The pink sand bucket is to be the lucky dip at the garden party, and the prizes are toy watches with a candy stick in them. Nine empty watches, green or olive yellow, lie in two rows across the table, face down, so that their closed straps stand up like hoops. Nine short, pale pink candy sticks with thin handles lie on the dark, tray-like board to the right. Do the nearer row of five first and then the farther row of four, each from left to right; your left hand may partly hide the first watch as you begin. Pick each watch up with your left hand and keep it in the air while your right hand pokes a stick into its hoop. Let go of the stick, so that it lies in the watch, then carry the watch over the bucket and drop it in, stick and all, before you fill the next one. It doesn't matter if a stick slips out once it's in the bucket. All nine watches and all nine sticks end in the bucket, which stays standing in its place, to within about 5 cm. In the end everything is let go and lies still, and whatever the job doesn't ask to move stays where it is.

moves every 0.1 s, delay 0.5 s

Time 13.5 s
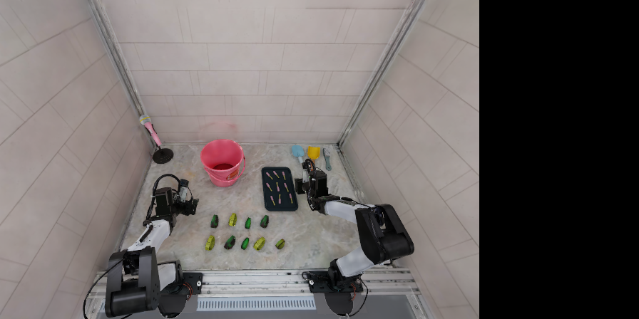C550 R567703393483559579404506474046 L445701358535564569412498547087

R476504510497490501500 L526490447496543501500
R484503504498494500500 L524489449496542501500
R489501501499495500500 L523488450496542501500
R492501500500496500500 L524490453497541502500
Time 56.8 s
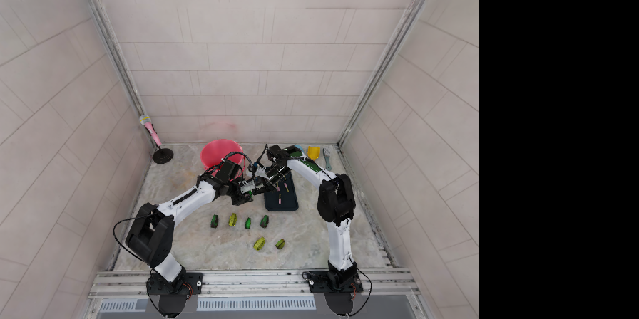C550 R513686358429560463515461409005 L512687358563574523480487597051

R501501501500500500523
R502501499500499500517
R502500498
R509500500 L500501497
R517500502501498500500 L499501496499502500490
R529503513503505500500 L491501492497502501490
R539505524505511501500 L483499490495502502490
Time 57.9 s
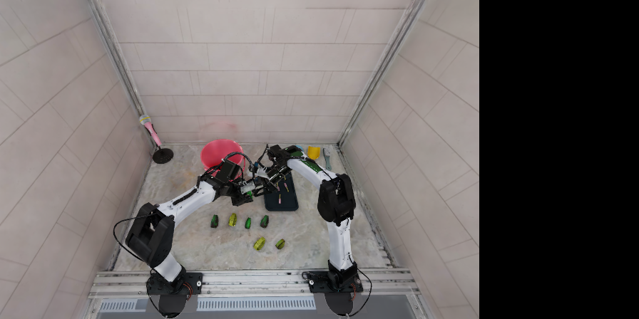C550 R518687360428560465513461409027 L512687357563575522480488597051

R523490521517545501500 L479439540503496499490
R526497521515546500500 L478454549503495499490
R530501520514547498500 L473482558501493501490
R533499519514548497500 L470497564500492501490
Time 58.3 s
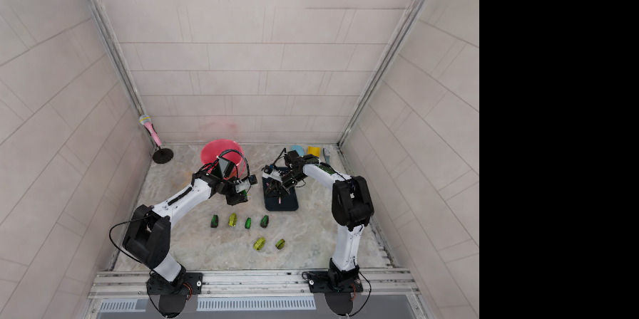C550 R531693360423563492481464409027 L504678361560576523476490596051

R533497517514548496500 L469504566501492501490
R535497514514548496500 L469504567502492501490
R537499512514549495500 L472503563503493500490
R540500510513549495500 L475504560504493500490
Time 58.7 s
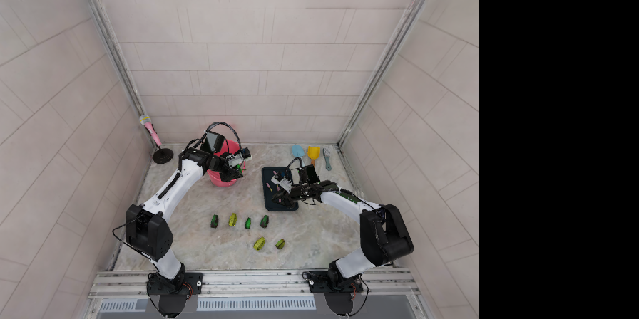C550 R539697358429566524447472420027 L498660378561571535468482593051

R539499508513548494500 L479512547503495500490
R539498507513548494500 L483519537502496501490
R534497505512543495500 L488521523
R531497504511539495500 L491518517500498501490
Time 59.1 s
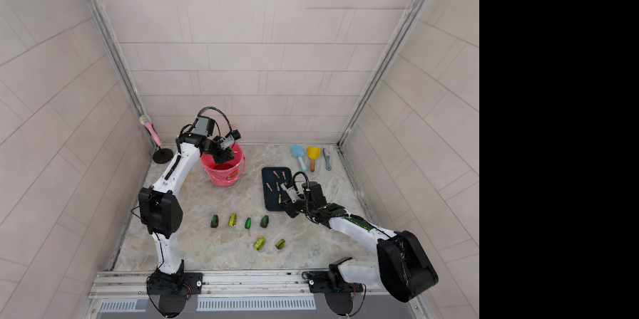C550 R549703355453570554416484448027 L489660401556570544457479588051

R526499503508532496500 L493510512
R521501501506526496500 L493509509
R513497503505518497500 L493508508
R505493505505512499500 L494507508
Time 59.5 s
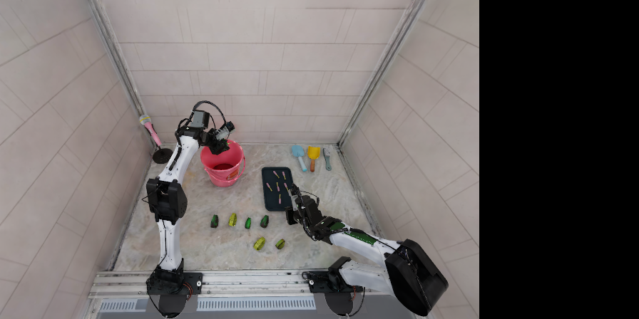C550 R556707353484570570402495482027 L484665413554569548452478585051

R501489508506507500500 L494507507
R499487509506505501500 L494507507
R500487509506504501500 L495505506
R499487509506503501500 L496502505
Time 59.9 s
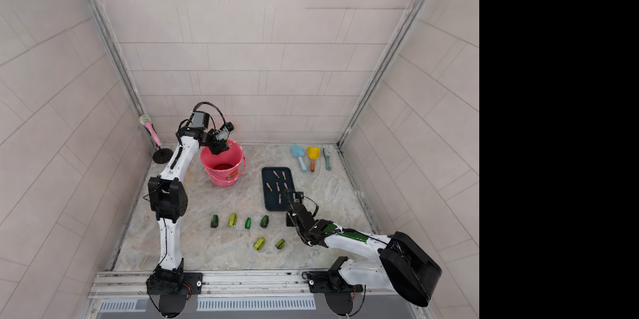C550 R562712351506570572400502506027 L483666414554569549452478585051

R499487508506503501500 L499498502
R499487508506503501500 L500497501
R498489507505502501500
R498492506504501501500
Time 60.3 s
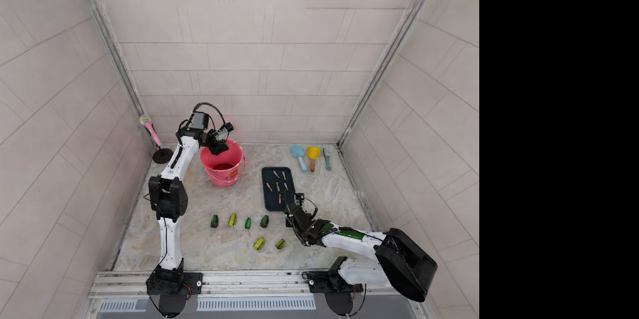C550 R563712351508569572400502509027 L482668416553570548451479585051

R498494504503501501500
R499496502
R498498502
R499499501
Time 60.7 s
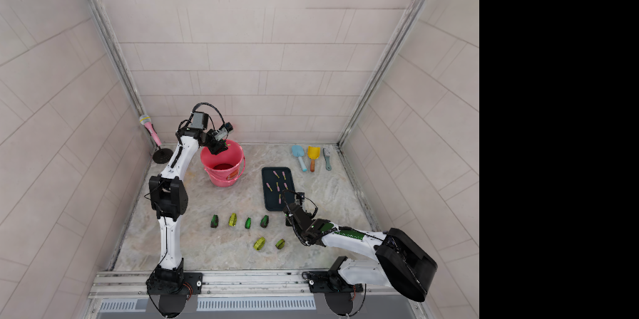C550 R563710352510567573401502511027 L482668416553569549451478584051

hold
hold
hold
R489498508501493501500 L500501499500501500536
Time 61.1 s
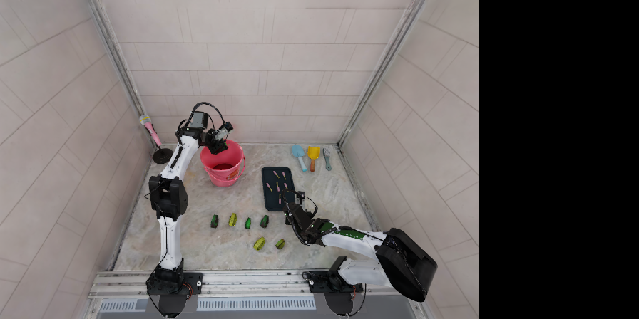C550 R563709353510566575401501512027 L482667416553569549451477584051

R479497516501486501500 L500501499500501500536
R468498529501478501500 L500502497499501500523
R461500539501472500500 L500503495498501500500
R458503544500469500500 L503500486495504500500
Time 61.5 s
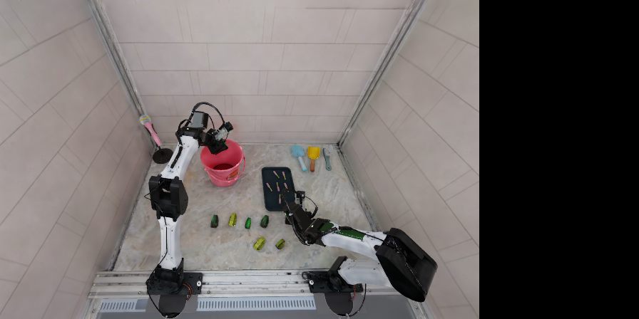C550 R562709353510565575401501512027 L482667416553569549451477584057

R456503545500467500500 L506497477492506500500
R455503545500467500500 L514487463492513500500
R456503544500468500500 L521481453493519499500
R461505542501471501500 L527486436493527499500
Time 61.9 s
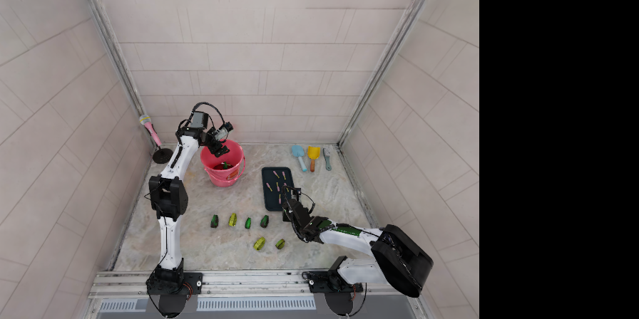C550 R555708362498565576400501497027 L482668416553570549452477585086

R467507539501475501500 L532489422494532498500
R478514526501483501500 L533489411494534498500
R486519515500490501500 L532486407495535497500
R494523502499494501500 L531490412497534497500
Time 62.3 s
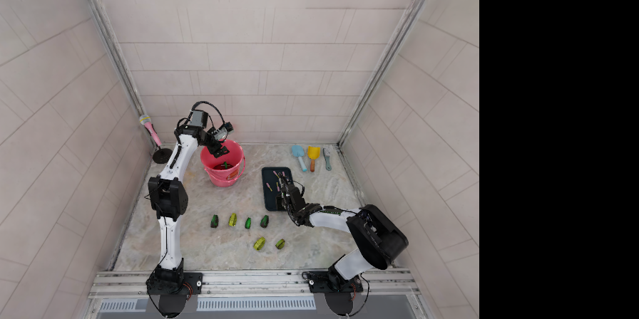C550 R546709376482565573403501475027 L483665411555572543458479588086

R497523497497495500500 L529499415497533498500
R497516497498496501500 L526515419497531499500
R498512496498496500500 L524524424497529499500
R498510495498496500500 L522532427497527499500
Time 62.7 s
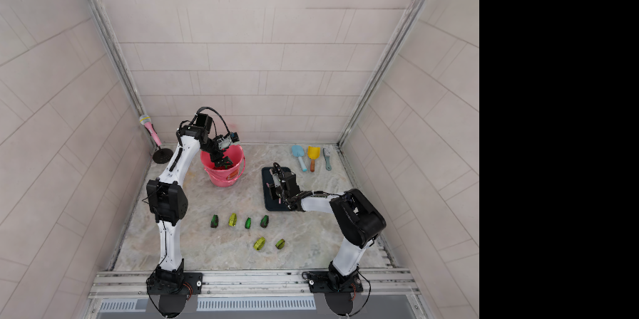C550 R540713388472565571408501462027 L493664387564575517491485598086

R499510495498496500500 L521533432498526498500
R499510495498496500500 L521534433499525498500
R499511495498496500500 L521534434499525498500
R499511494497497500500 L522534435499524498500
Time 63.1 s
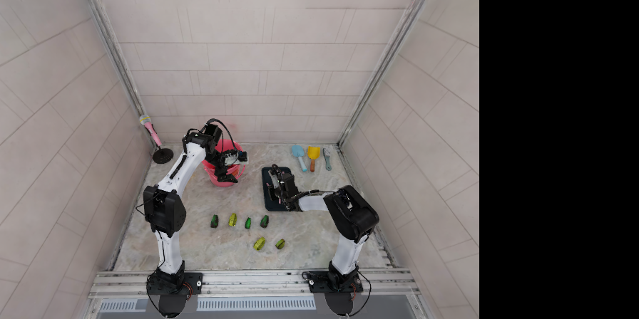C550 R539715388471565571408501461027 L501671363564576494521490597086

R500509495497498500500 L521534436498523498500
R500505497 L521535441498520498500
R501502498 L521535446498516498500
R501502499 L520533459499510498500
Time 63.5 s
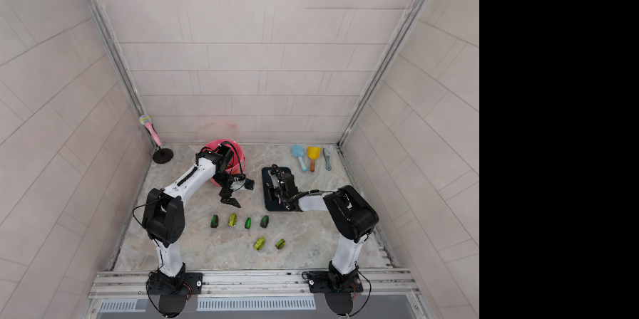C550 R539716388470564570409501460027 L506684345559577476543495590086

R502502499 L519532469498505498500
R501500500 L516530478497501499500
L512530481496499501500
L511529483495498502500
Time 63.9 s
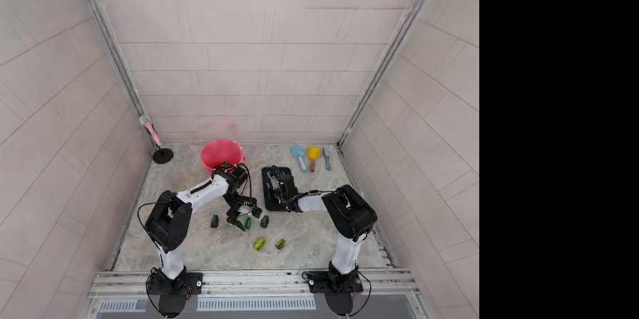C550 R538718387468566568409500458027 L514700324550577461565496576086

L511526484494498503500
L508521486494499503500
L504517487494499504500
L499511489494499504500
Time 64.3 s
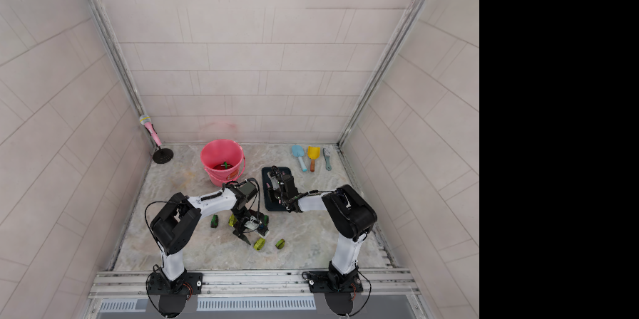C550 R538718387468566568409500458027 L519708319549577460568494573086

L497506490495499504500
L496503490495499503500
L496502490495499503500
L495502490495499503500
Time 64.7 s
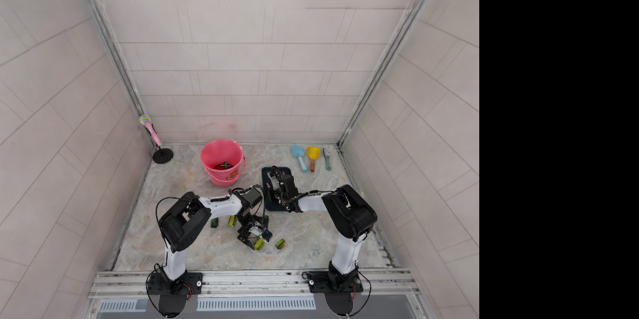C550 R538718387468566568409500458027 L523715317549577459569495572086

L495502490495499503500
L495502491495500503500
L495502492496500502500
L496502493496500502500
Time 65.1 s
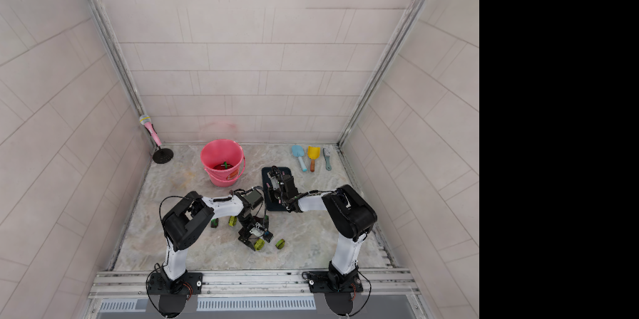C550 R538718386468566568409500458027 L523716317548577458569496573086

L497501494497500501500
L499500496
L500499498
L500499499
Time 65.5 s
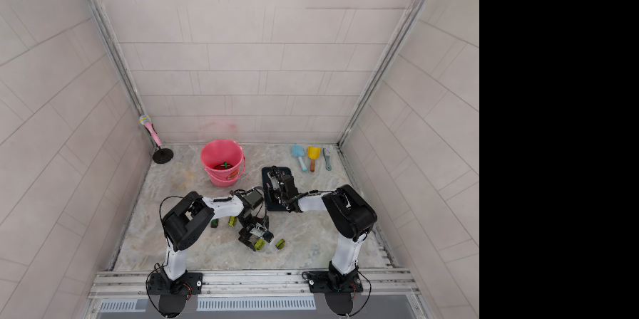C550 R538718386468566568409500458027 L523716316548577457568498573086

hold
hold
hold
R500500500500500500492 L500500501501500500492
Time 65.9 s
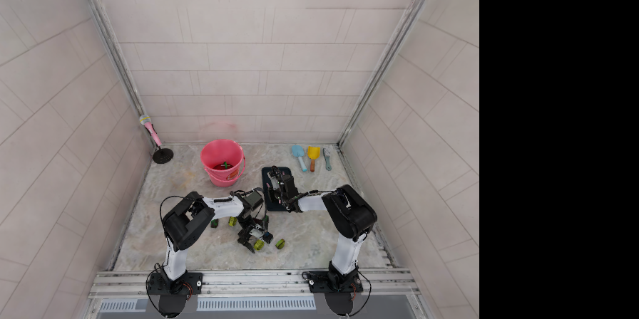C550 R538718386468566568409500458027 L522716314547576456568501573086

R500500500500500500492 L500500501501500500492
R500500500500500500485 L500499501501500500484
R500499500500500500487 L500499501501500500484
R500499500500499500490 L500499501501500500484
R499499500500499500494 L500499501500500500484
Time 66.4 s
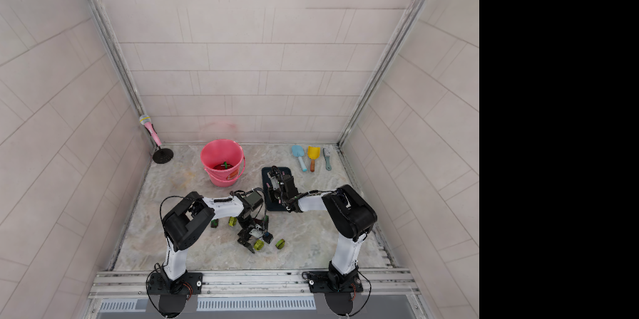C550 R539718386468566568409500458024 L522716314547576455568501573083

R499493501501499501495 L500492501500500500484
R498486501503499502500 L500485500500500500484
R496470503505498503500 L500468500500500500492
R494454505508497505496 L502452502501500500492
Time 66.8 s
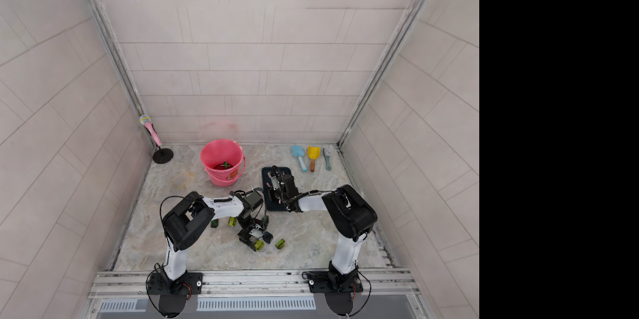C550 R539718387469566568409500458006 L522716314547576455568501573062

R482450491503481509496 L501438516502490500492
R470454475497465513496 L496435528501480501490
R470464467492458512496 L488450545503469500490
R472473462490456511496 L483465563505462498490
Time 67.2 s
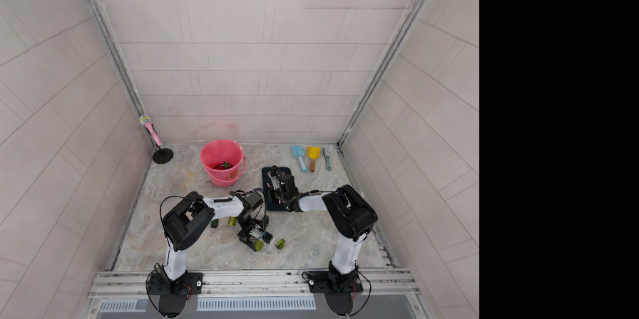C550 R539717386469567568409500458006 L521715313545576454568504573060

R476477459489457509496 L480477570507459499490
R479477458488457509496 L480483571508458499490
R481475458488458508496 L480484569509459499490
R483477457487458508496 L479481570510459499490
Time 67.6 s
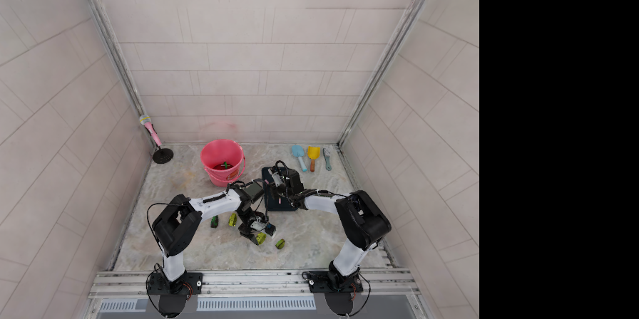C550 R535705383449564558420491440006 L522698319552576461558502582060

R484483456484460505496 L480480567511462499490
R487486456483461504496 L481480563511465499490
R489485461484465503496 L484482552510471500490
R491484466486468503496 L487482545510476500490
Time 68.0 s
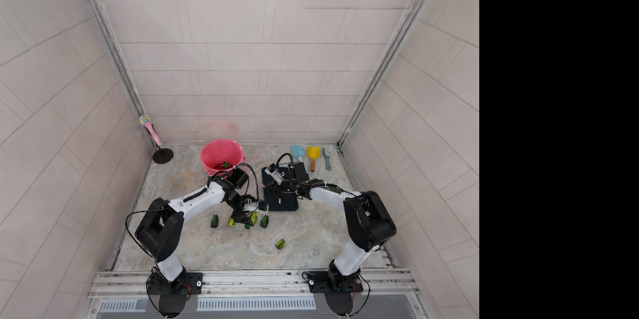C550 R529696375428563528449479417006 L514693338562577487521500598060

R492487472488474502496 L491482535509483499490
R491489477490478502496 L494481530509488498490
R490493483493485502496 L497481524509492498490
R489495489495490503496 L499481521509495498490
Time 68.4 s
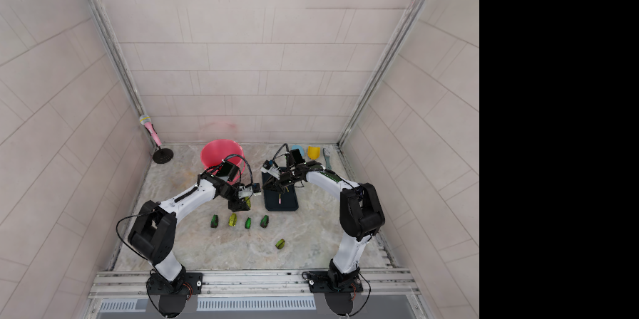C550 R524689368423563491485468406006 L508691354560579513485495599060

R492497491495494503496 L500480520509496498490
R494498493496496503496 L500480519509497498490
R495499493495497503496 L500481519509497498490
R495500493495498503496 L500482518509497498490
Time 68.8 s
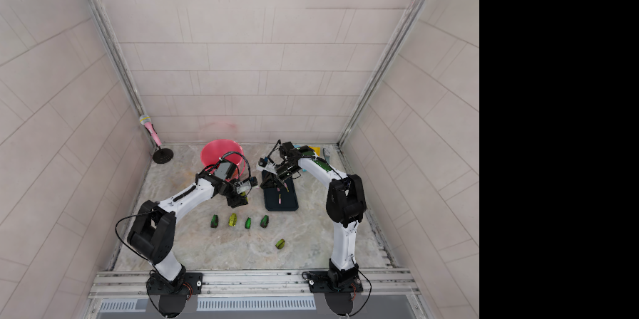C550 R522686367426563475502465406006 L506691358557580519476494597060

R495500494496498503496 L500484515508497498490
R495500494496498503496 L501488510506498498490
R496500495497499502496 L501491506504499498490
R497499496 L501494503
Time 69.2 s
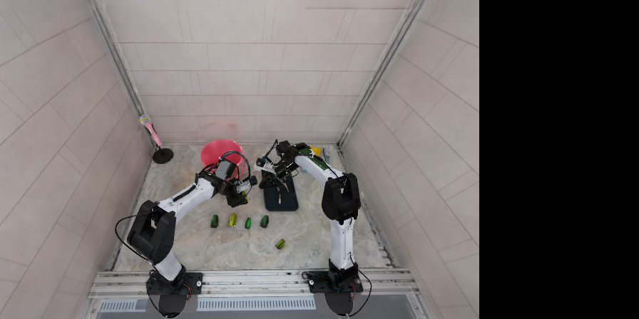C550 R521686366427563472506465407005 L506690359557579521475493597060

R498498498 L500498501
hold
hold
hold
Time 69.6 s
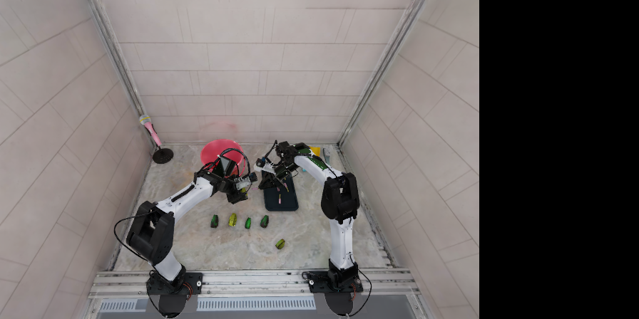C550 R520686365427561469508463408005 L506687363558577526473487596060

hold
R498500498500499500496 L503501497
R496500496 L506501494499502501490
R492500493500497500496 L509501492499503501490
